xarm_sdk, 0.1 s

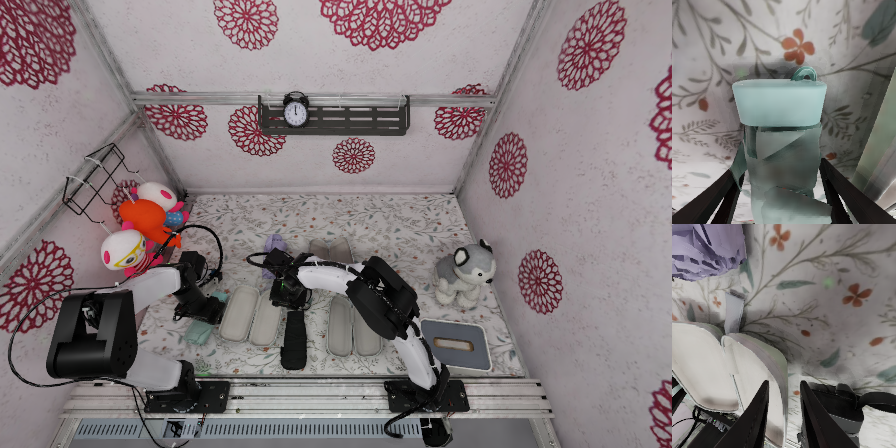R 244 91 29, 2 35 -94, -7 -94 -35, 32. L 209 317 17, -2 0 -100, -24 -97 0, 79. Camera -140 -68 862, 65 -1 -76, 0 -100 0
right.set_servo_cartesian([243.6, 90.5, 29.5, -159.7, 0.5, -4.2])
right.set_gripper_position(289)
left.set_servo_cartesian([209.3, 317.0, 17.0, 180.0, 1.1, -13.8])
left.set_gripper_position(718)

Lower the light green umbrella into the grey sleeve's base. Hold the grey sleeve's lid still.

right.set_servo_cartesian([244.7, 90.3, 29.5, -159.7, 0.5, -3.7])
right.set_gripper_position(224)
left.set_servo_cartesian([209.2, 317.0, 17.1, 179.9, 1.2, -13.8])
left.set_gripper_position(653)
